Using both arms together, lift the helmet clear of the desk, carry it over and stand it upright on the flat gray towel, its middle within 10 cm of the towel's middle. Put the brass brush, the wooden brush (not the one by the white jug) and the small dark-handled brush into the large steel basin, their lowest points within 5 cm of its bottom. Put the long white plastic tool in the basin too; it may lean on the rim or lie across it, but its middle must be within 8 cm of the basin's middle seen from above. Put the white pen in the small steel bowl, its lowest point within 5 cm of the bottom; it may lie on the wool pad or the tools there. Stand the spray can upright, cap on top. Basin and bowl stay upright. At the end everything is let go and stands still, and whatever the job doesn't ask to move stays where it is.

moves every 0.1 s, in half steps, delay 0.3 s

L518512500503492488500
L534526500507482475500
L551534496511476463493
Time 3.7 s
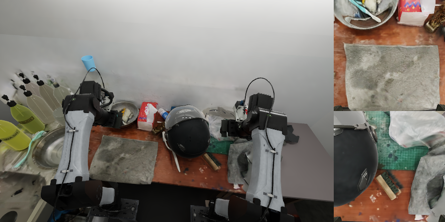C548 R576634343501588547600502493092 L441636355506590543599498489092

L562530492511472457493
L566526490514470453492
L566528490512470451495
R498514514497510512495 L566532490508468451494
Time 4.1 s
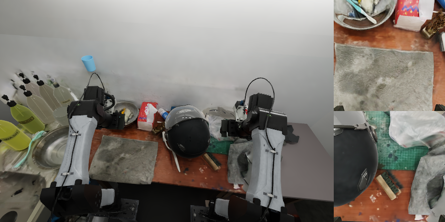C548 R576634343501588547600502493092 L446643357512587548599487499086

R499528526495520522495 L566534490508468451500
R497542540492530531493 L564534490506468450494
R493548543491534539495 L560534487506468450500
R491550543491536543493 L558534489506466450494
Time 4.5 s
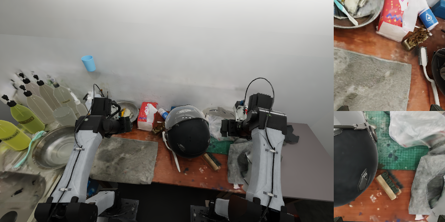C548 R576635345501589546599504490088 L456648357522578558594467510079

R491548543493538543495 L556536491504466450500
R491548543493540543493 L549538492504464452500
R489548543493540543495 L545540494504462454500
R489548543492540545493 L541542493503462456500
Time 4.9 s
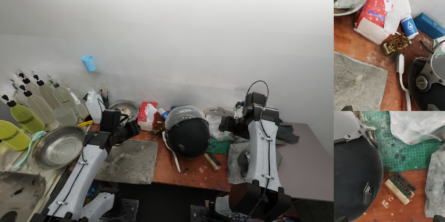C548 R576643352493591541595519474079 L467654357532567567581444518072

R489548543490540545495 L537542497503460456500
R491548541490540545500 L534542498503460456500
R489548543490540545500 L532542500503458456500
R489548541490540547500 L530542500503458456500
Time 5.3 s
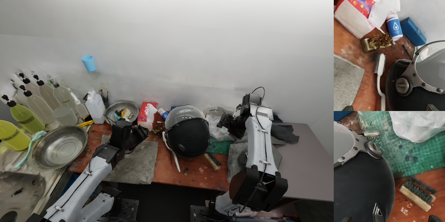C548 R576651359484590540583534456070 L478661356537556574563426523072

R489548541490538547500 L526544501503458458500
R489548541488538547500 L524550503501458460500
R489546539488538545500 L522550505501458462500
R489532527492528535500 L506538503499466474500
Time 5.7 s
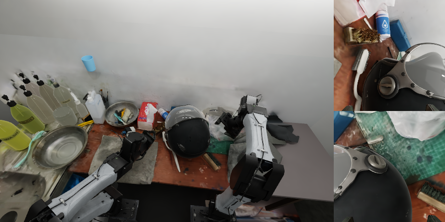C548 R575659367475588540566546440070 L488666356538542583541412526072

R489528521492526533500 L500534502501468478500
R491524521494524530500 L501524504505470476500
R493526521495522528500 L506528503502474480500
R494526515493518525500 L498530500500478484500
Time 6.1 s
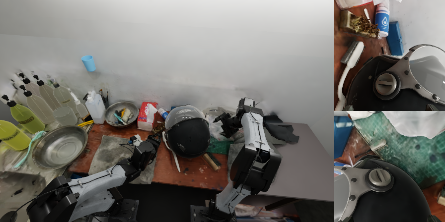C548 R574665372467585541548552430070 L493672357532534588521407528072

R494520513493518525500 L498520500502480484500
R495518511493516523500 L498516500502482486500
R495518511493516523500 L498518498502482486500
R495518511495516522500 L500516498504482486500
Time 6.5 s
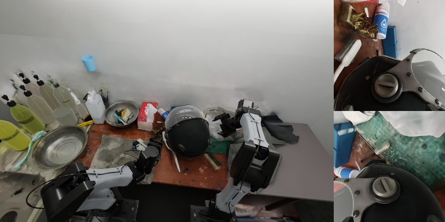C548 R574668375463583543536555425070 L497674357528529592508404527072

R497518512495516522500 L500518498504482486500
R495516505494514519500 L494516499501486490500
R496512503494510515500 L488512499500490496500
R498508502497506512500 L488506499500492498500
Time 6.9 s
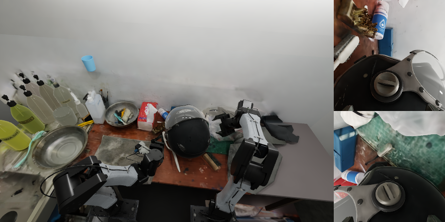C548 R574670377460580544527556422070 L499676357524524594499403525072

R498506502499504510500 L492504497
R498506502499502508500 L494506497
R498506500499502508500 L494504497
R498506500 L494504497
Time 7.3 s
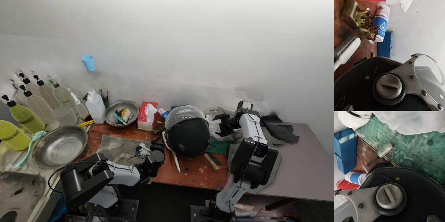C548 R574670378459580544522556420070 L499677357521524595496403525072

R498504500 L496502498
hold
hold
hold
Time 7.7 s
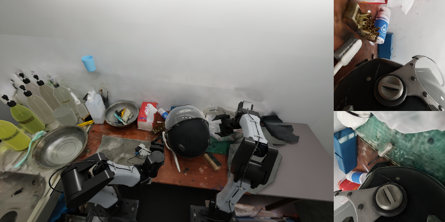C548 R573671378457579544520556419070 L498678357520524595496403525072

hold
R495516509 L508502519
R486530518 L515506538
R475542521 L524508551
R470542516 L531496558500506498500
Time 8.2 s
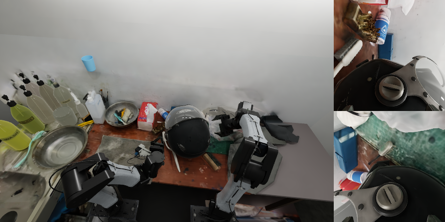C548 R573671379457578545519557420070 L498678357520523595495403525072

R470530510 L530486546502508498500
R469516504496498501500 L536486535502510498500
R469508502 L539486527504512499500
R468506500498496502500 L541484525504512499500
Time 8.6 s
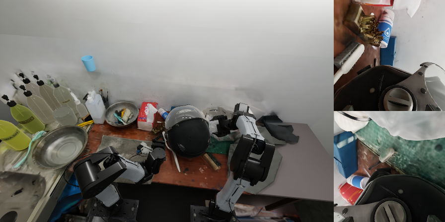C548 R571678382456578545518557420070 L500681364519525595495404527072

R472504498 L531486522502510498500
R476500499 L530484520502508498500
R474496499502496502500 L528484518502508498500
R472496498 L530484516502508498500
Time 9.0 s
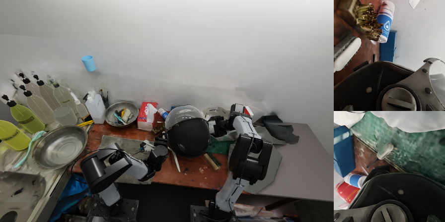C548 R568679382455578544518556419070 L504681365523525594495404527072

R470492498 L531486514502508498500
R466488498502494502500 L532486514502508498500
R468486496502494502500 L531482514502508498500
R468486496502494502500 L529480514502508498500
